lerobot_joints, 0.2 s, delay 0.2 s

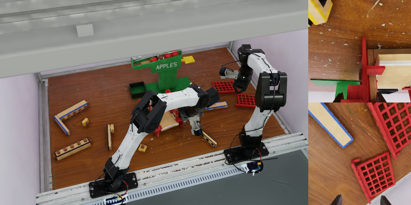R joints -12 85 70 -64 2 -63, 281 -381 139, 17 -9 -98, 73 -65 18, 46. L joints -71 123 104 -66 -29 100, 218 -77 94, 47 8 -88, -17 98 0, 35. Camera -598 311 1164, 65 -19 -74, -27 -96 1
{"right_j1.pos": -12.0, "right_j2.pos": 84.7, "right_j3.pos": 69.6, "right_j4.pos": -64.5, "right_j5.pos": 1.8, "right_j6.pos": -62.6, "right_grip.pos": 51, "left_j1.pos": -70.7, "left_j2.pos": 123.0, "left_j3.pos": 104.0, "left_j4.pos": -66.0, "left_j5.pos": -28.6, "left_j6.pos": 100.2, "left_grip.pos": 39}

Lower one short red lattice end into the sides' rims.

{"right_j1.pos": -6.3, "right_j2.pos": 91.3, "right_j3.pos": 67.6, "right_j4.pos": -63.8, "right_j5.pos": 12.2, "right_j6.pos": -70.7, "right_grip.pos": 50, "left_j1.pos": -70.7, "left_j2.pos": 123.0, "left_j3.pos": 104.0, "left_j4.pos": -65.9, "left_j5.pos": -28.6, "left_j6.pos": 100.2, "left_grip.pos": 40}
